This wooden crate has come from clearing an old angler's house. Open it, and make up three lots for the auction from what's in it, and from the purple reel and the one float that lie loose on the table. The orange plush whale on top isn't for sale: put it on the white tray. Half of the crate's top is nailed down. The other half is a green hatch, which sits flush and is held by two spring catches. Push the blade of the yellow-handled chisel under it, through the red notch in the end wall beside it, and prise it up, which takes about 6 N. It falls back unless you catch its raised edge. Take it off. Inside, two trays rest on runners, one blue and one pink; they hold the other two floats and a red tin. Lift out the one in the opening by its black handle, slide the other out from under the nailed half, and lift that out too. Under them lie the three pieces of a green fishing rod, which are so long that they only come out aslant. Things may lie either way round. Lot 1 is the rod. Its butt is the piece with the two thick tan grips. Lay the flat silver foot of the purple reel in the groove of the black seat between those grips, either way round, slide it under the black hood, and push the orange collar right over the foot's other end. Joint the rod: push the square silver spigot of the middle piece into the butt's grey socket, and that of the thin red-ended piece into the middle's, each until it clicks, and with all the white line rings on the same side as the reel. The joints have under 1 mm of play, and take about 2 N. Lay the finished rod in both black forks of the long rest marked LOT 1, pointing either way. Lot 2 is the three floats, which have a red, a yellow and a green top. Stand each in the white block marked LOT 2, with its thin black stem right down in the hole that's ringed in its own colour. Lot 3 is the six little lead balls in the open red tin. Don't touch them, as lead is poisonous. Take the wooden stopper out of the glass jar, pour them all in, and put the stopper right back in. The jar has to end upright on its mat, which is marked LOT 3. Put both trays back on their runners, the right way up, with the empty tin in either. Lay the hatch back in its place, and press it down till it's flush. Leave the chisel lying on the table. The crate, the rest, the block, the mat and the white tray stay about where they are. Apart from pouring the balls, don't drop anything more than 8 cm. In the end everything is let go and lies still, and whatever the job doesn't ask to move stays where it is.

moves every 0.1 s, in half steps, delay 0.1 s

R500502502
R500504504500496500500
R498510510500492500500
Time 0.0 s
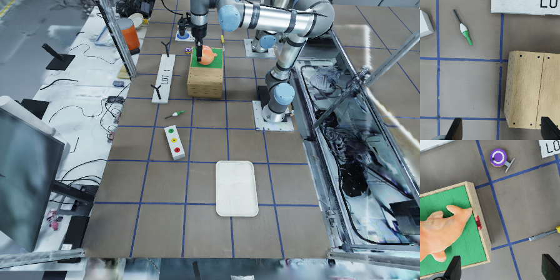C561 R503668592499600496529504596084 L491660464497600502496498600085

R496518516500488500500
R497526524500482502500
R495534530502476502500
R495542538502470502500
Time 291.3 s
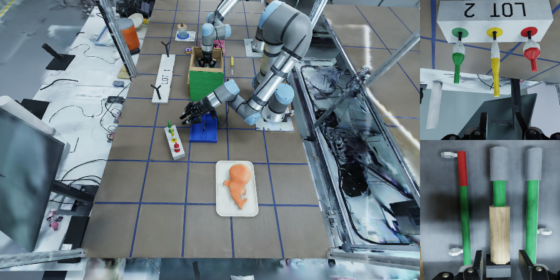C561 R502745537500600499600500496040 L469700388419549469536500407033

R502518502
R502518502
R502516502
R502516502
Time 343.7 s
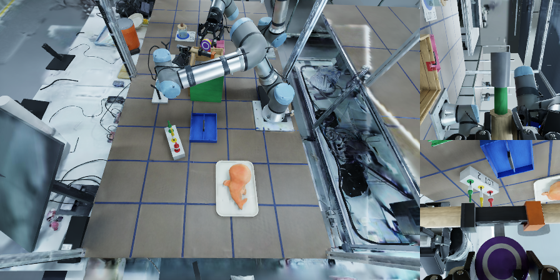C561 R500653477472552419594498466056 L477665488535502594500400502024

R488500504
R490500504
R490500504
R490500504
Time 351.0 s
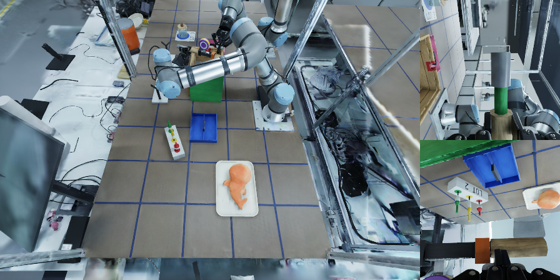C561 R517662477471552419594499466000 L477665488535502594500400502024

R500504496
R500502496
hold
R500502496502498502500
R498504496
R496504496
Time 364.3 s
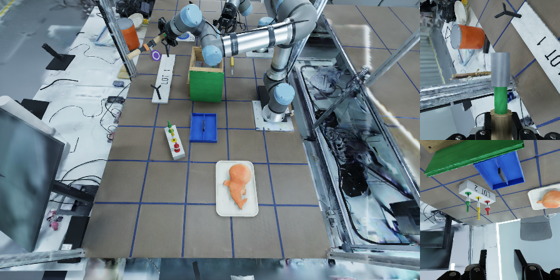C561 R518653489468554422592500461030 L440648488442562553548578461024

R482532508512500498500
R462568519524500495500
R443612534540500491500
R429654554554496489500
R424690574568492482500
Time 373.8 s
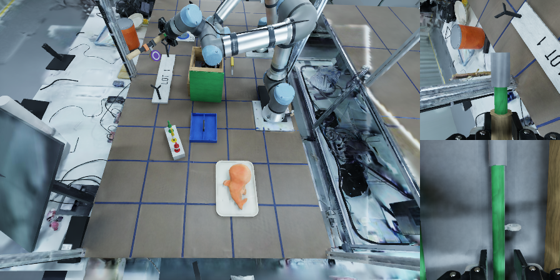C561 R513751533516599499599484496030 L440648487442562553548578461024

R498496500
R498496500
R498498500
hold
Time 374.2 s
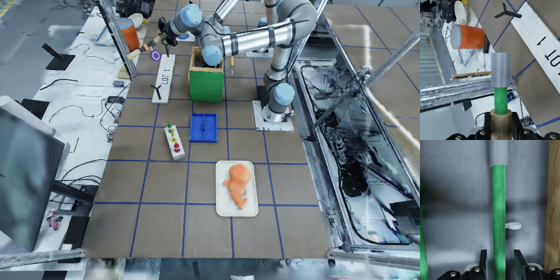C561 R513750533515599499599485496030 L440648487442562553548578461024

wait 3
R500504500
R502504500
R502506500
R502506500
R502506500
R504506500
R502504500
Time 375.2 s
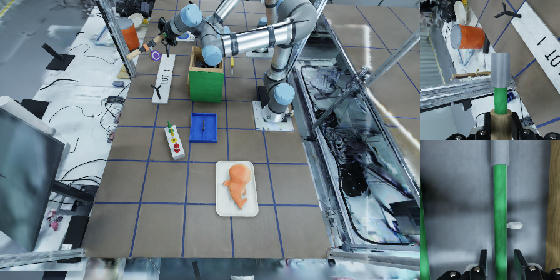C561 R512750533515599498599485496030 L440648487442562553548578461024

hold
hold
hold
R502500500502500500470
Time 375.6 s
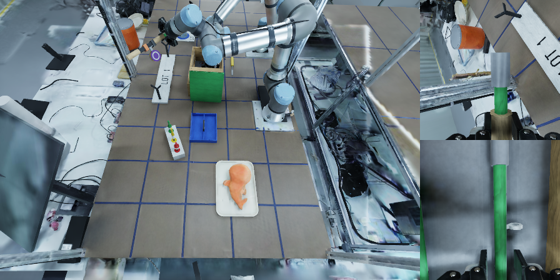C561 R512750533515599499599485496030 L440648487442562553548578461024

R502500500502500500470
R500500500502500500470
hold
R498498500500500500481
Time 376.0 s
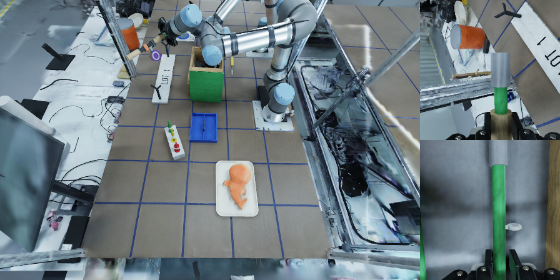C561 R513751533515599499599485496016 L440648487442562553548578461024

R498498498500500500487
R498498500498500500487
R500498500498500500487
hold
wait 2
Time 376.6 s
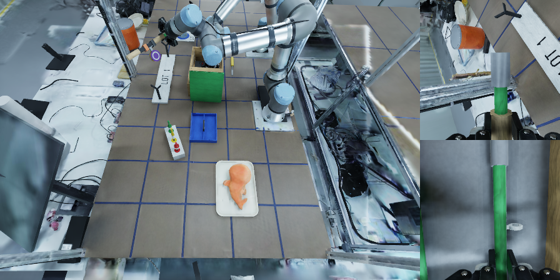C561 R513751533516599499599484496012 L440648487442562553548578461024

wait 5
R498488504504500500490
R496476508506500500490
R494464510512500500490
R492454508516500500490
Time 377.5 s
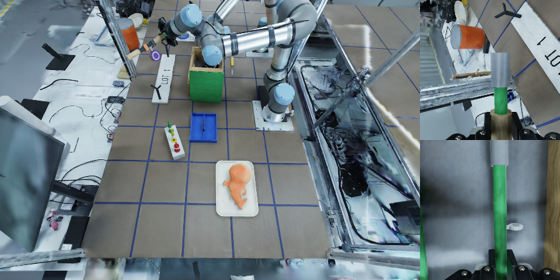C561 R513749534516599500599484495012 L440648487442562553548578461024

R490442506528500499490
R488432506538500499490
R488426506546500499490
R486422506550500497490
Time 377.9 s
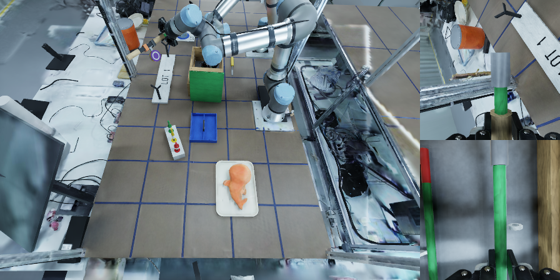C561 R511743535516598510599485494012 L440648487442562553548578461024

R488428512546500497490
R490434518540500497490
R495446526530498499490
R497458532520498499490
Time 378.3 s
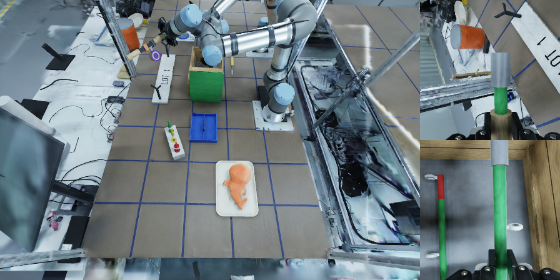C561 R510734537517594528598485491012 L440648487442562553548578461024

R499468536512498500490
R501476532508500500490
R499476536
R501478538
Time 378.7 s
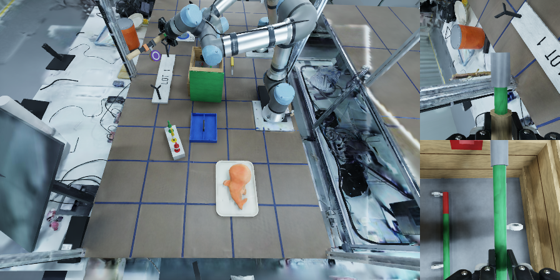C561 R510730540517592534598486490012 L440648487442562553548578461024

R503480542
R503478544
R503478544
R503478546
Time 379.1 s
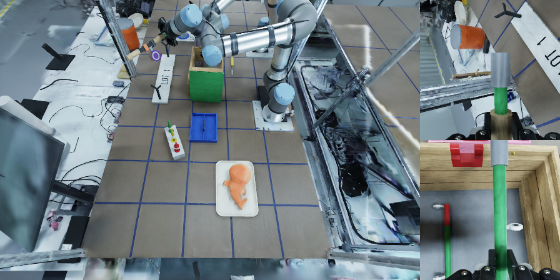C561 R510727545517592535598486490012 L440648487442562553548578461024

R501478546
R501482538
R501482538502500500490
R503482538
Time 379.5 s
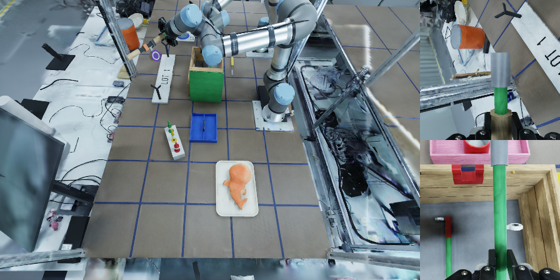C561 R510724550517592535598486490012 L440648487442562553548578461024

R503482542
R503480544
R503480544502500500490
R503478546
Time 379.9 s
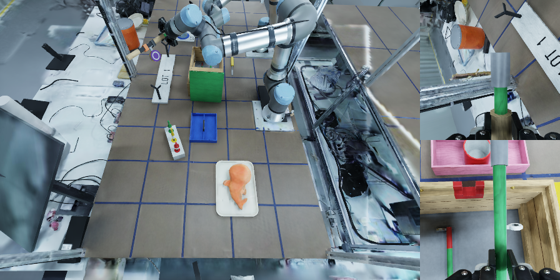C561 R510722555517592536598486490012 L440648487442562553548578461024

R501480544
R503470552
R504460562
R504438562492500500490
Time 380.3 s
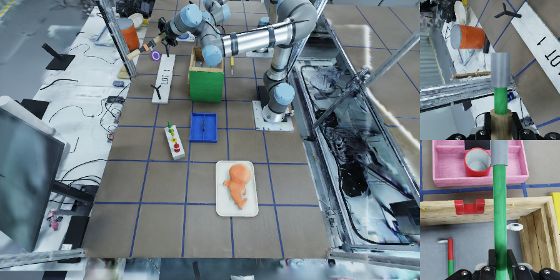C561 R511719561517592536598486489012 L440648487442562553548578461024

R504422560486498500490
R501398552478500503490
R499380546472500503490
R489372524474506515490
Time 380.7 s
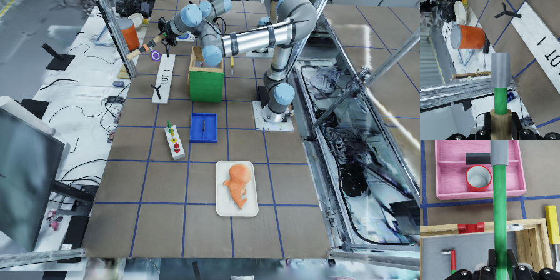C561 R511710568517593532599486490013 L440648487442562553548578461024

R478366505479510525490
R463374475489516538490
R453384453497522546490
R446388437503526552490
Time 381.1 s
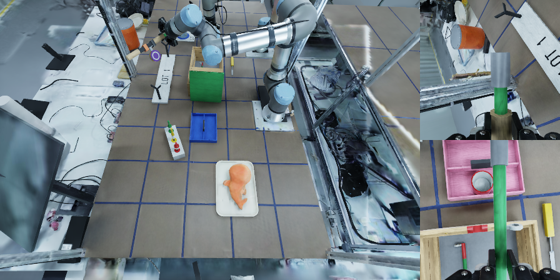C561 R509695569509597523599494488013 L440648487442562553548578461024

R442392426507528556490
R440390422510528558490
R440388420510528560490
R440386418510530560490
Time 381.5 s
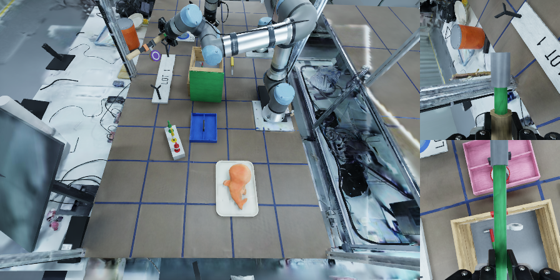C561 R502682561490596526596516477013 L440648487442562553548578461024

R440386418510530560490
R440386416510530558490
R440386416510530558490
R440386416512530558490
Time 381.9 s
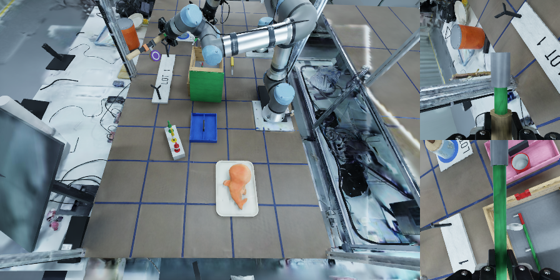C561 R494669552470590532585540467012 L440648487442562553548578461024

R440384416512530560490
R442390420511528556490
R446394423509526554490
R460422443507520540490
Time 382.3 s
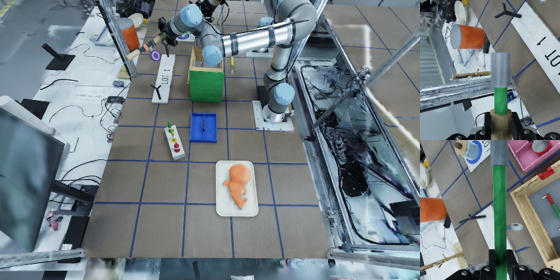C561 R487655542454579541568561459012 L440648487442562553548578461024

R473448461505512526490
R485472476502508516490
R494488486502504508490
R496496492
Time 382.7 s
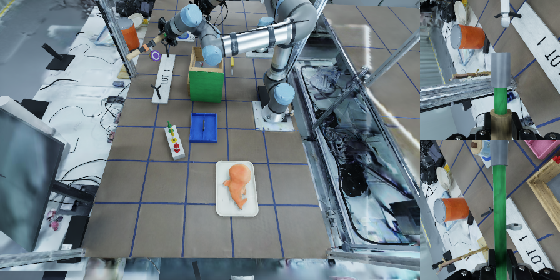C561 R483647537447571546557570457012 L440648487442562553548578461024

R498500494
hold
hold
hold
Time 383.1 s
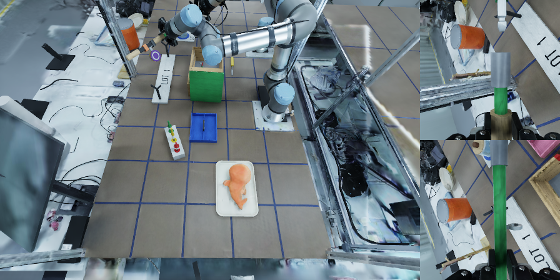C561 R483647536446570547555571457012 L440648487442562553548578461024

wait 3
R500498498498500498490
R498498496
R496496494498502496490
R494496494498502496490
R494496494498502494490
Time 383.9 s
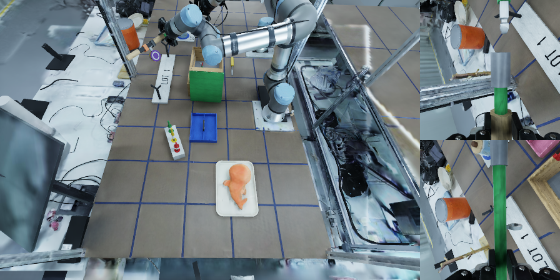C561 R483647535447571547556570456012 L440648487442562553548578461024

R494496494498502496490
R494496494498502496490
R494496494
R494496496498502496490
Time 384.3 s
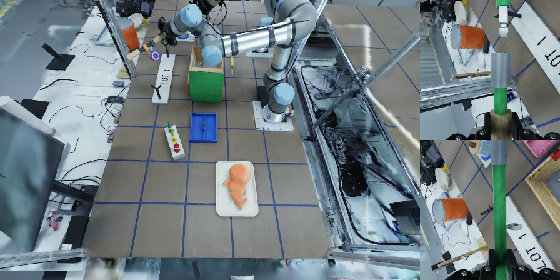C561 R482646534449572546557569455012 L440648487442562553548578461024

R494496496
R494498496
R494498494
R494498496498502498490
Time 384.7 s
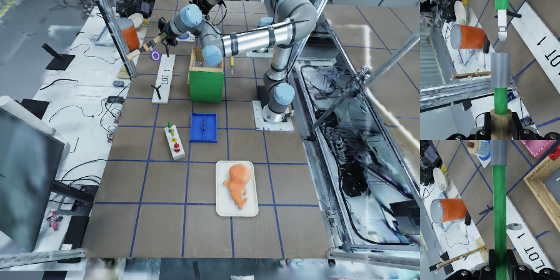C561 R482646534450573546558568455012 L440648487442562553548578461024

R494498496
R494500496
R494500496
R494500496
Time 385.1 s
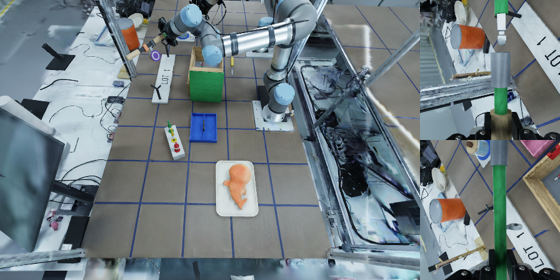C561 R481646533451574546558567454012 L440648487442562553548578461024

R496500498
hold
hold
hold
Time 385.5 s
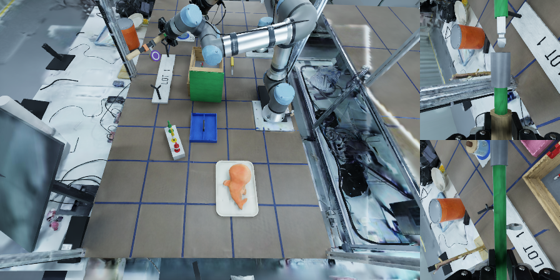C561 R481646533451574546558567454012 L440648487442562553548578461024

R498500498502500502490
R498500498504500504490
R498498496506500506490
R500498494506500506490
R500500494506500506490
R500500494504500504490
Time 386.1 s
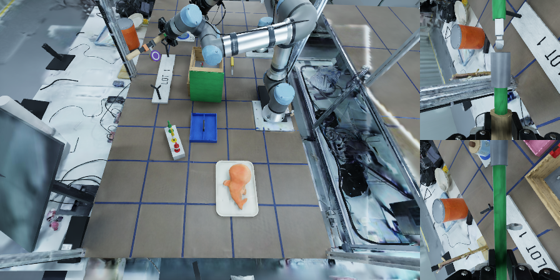C561 R480645532450572547557569455012 L440648487442562553548578461024

R498502492
R496502492
R498502494
R498500494
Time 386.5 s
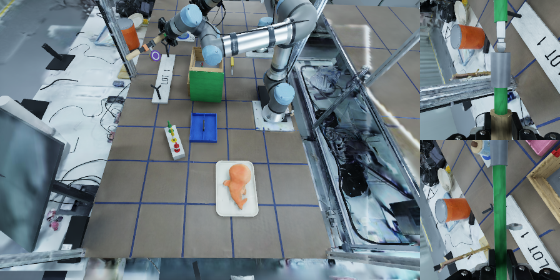C561 R480646532449571548556570456012 L440648487442562553548578461024

R498500494
R498500494
R498500494
R496500494
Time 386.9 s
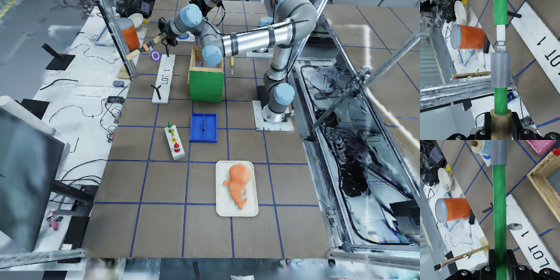C561 R479646531449571548556570456012 L440648487442562553548578461024

R496500494
R496500492
R496500492
R496500492
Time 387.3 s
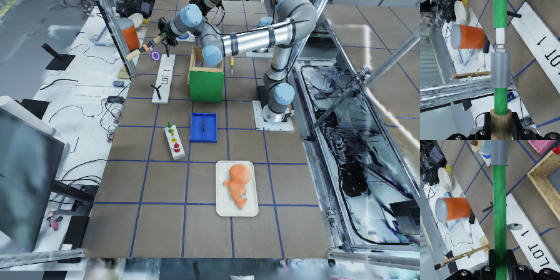C561 R479646531449571548556570456012 L440648487442562553548578461024

R496500492
R496500492
R496500492
R496500492
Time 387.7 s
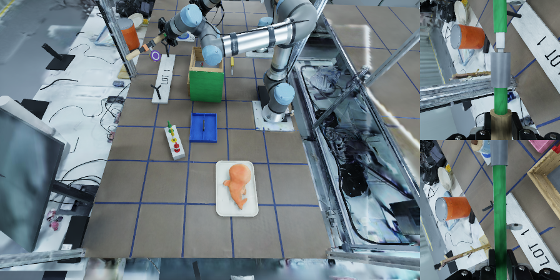C561 R478646530449571548556570456012 L440648487442562553548578461024

R496500492
R496500492
R496500492
R498500492
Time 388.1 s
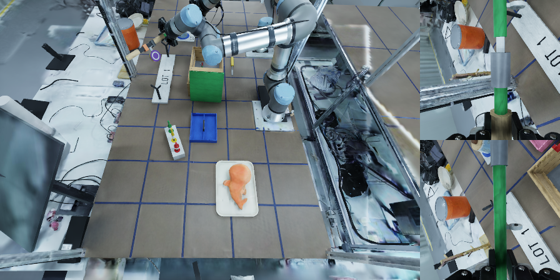C561 R477646529449571548556570456012 L440648487442562553548578461024

R498500492
R498500492
R496500492
R496500492
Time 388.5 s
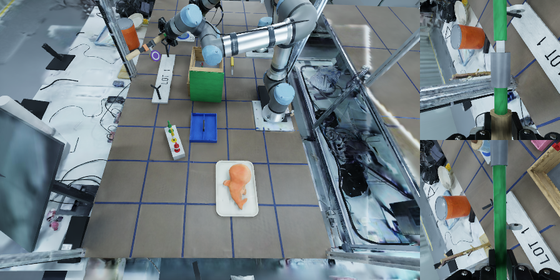C561 R477646528449571548556570456012 L440648487442562553548578461024

R498500494
R498500494
R498500494
R498500494
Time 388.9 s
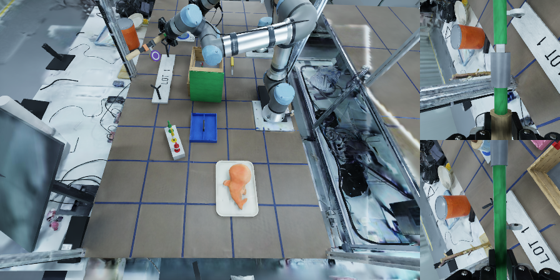C561 R476646528449571548556570456012 L440648487442562553548578461024

R498500494
R498500494
R496500494
R496500492
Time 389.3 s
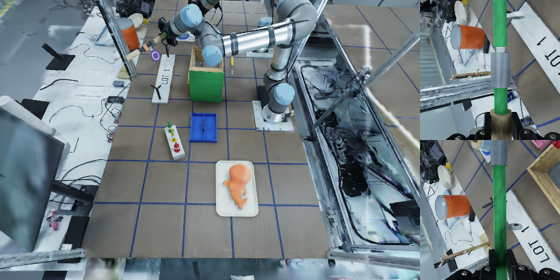C561 R476646527449571548556570456012 L440648487442562553548578461024

R496500492
R496500492
R496500492
R496500492
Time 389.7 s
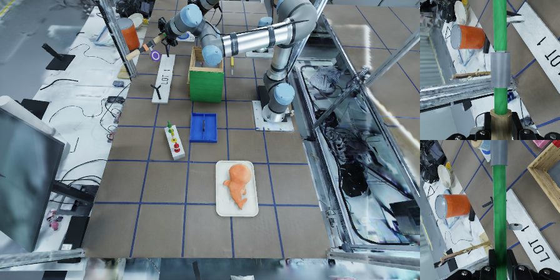C561 R475646526449571548556570456012 L440648487442562553548578461024

R498500494
R498500494
R500500496
R500500500
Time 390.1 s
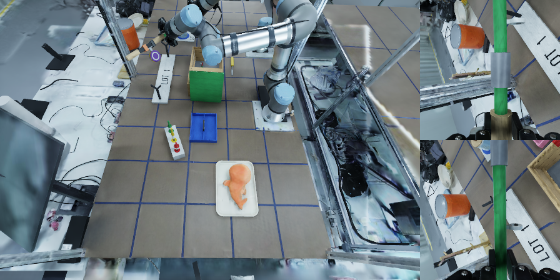C561 R475646526449571549556570456012 L440648487442562553548578461024

hold
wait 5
R500498500500500500519
R500498500500500500519
R500498500500500500519
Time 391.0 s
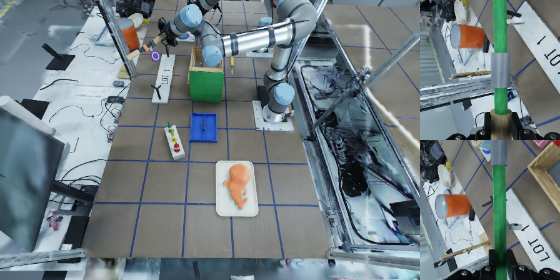C561 R475646526449571549556570456012 L440649487442562553548578461024

R500498500500500500519
R500500500500500500515
hold
hold
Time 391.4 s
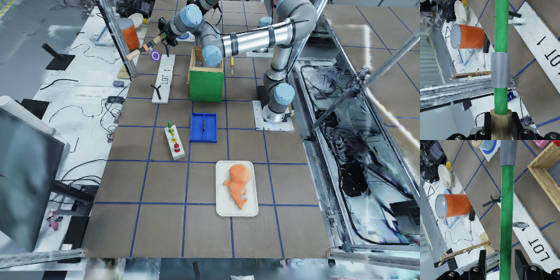C561 R475646526449571549556570456031 L440648487442562553548578461024

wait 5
R520476483
R537450465
R555426449
R564410438
R553426451
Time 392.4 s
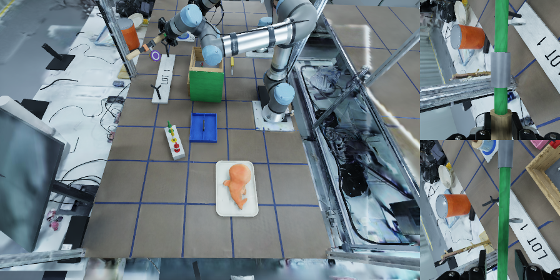C561 R478641523449571549556570456031 L440648487442562553548578461024

R537448465
R523468479
R512484490
R506490494
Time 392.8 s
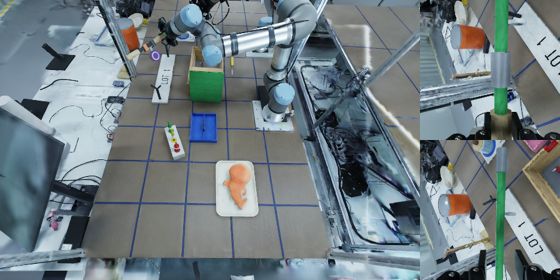C561 R483634518449571549556570456031 L440648487442562553548578461024

R504496498
hold
hold
hold
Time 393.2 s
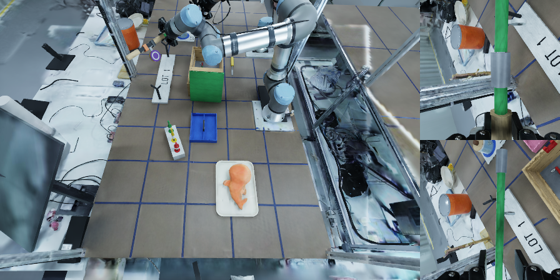C561 R484633517449571549556570456031 L440648487442562553548578461024

hold
L500500498
L500504494500498496490
L500508488502496488490
L499514480503494480490
